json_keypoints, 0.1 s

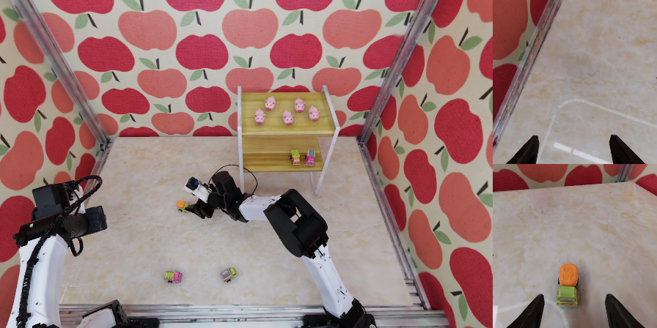R 394 145 60, 27 86 -44, 96 -29 1, 61. L 260 406 177, 53 17 -83, 33 -95 1, 69. Camera -110 -40 890, 63 -1 -78, -2 -100 0
{"right": {"points": [362.1, 42.3, 112.6, 355.2, 156.8, 59.1, 432.5, 133.4, 60.0]}, "left": {"points": [196.5, 385.2, 276.9, 274.3, 363.6, 177.5, 245.2, 447.8, 176.4]}}

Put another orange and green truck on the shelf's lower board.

{"right": {"points": [358.6, 60.2, 89.8, 354.4, 173.8, 35.6, 427.0, 150.5, 34.8]}, "left": {"points": [196.4, 385.1, 276.8, 274.2, 363.3, 177.5, 245.1, 447.7, 176.3]}}
